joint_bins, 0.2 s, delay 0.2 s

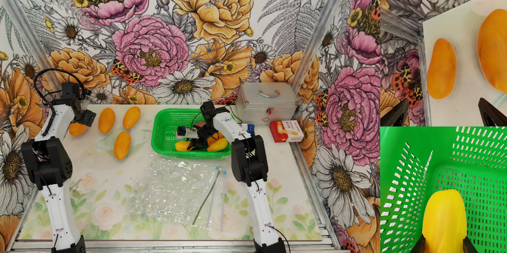R joints 18 141 122 -62 -38 -79, 458 -56 57, -4 62 -78, 99 13 6, 38. L joints 10 133 123 -45 -13 28, 571 438 129, 52 31 -80, -12 -90 -43, 90. Camera -136 -47 878, 65 -2 -76, -1 -100 1

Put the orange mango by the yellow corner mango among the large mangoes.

124 115 121 126 132 125 0 124 116 113 139 138 129 228
